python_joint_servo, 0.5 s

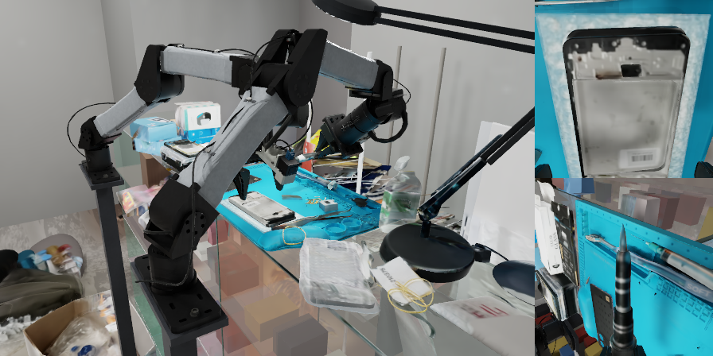R joints 11 141 124 -71 -49 4, 448 -88 95, -13 75 -65, 9 -65 -76, 14. L joints -59 150 145 -82 2 27, 257 -129 51, -1 -6 -100, -100 -7 1, 92. Camera -141 -825 371, 48 81 -34, 86 -51 0
right.servo_j([0.200, 2.454, 2.165, -1.244, -0.862, 0.069])
right.gripper.move(0.014)
left.servo_j([-1.029, 2.611, 2.522, -1.435, 0.036, 0.465])
left.gripper.move(0.092)

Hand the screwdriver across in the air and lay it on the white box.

right.servo_j([0.200, 2.454, 2.165, -1.244, -0.861, 0.069])
right.gripper.move(0.000)
left.servo_j([-0.946, 2.134, 1.814, -0.969, 0.161, 0.201])
